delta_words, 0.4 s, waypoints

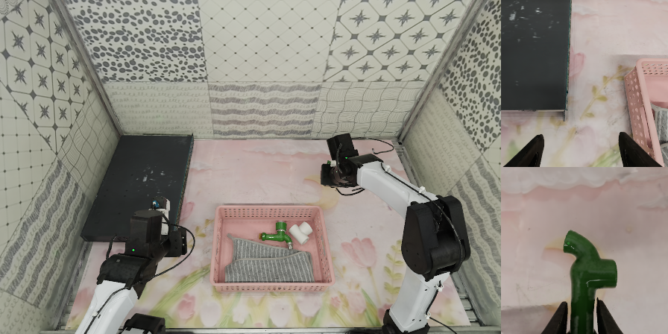R 275 773 581, 6 86 51, 100 -1 -10, 27. L -214 739 364, 6 73 68, 100 -8 0, 70. Camera 886, 0 78 63, 100 -1 0

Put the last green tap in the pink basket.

R left 109 up 11 near 65 tipnear 5 ccw 26 tipright 2 close 27 L right 0 open 1
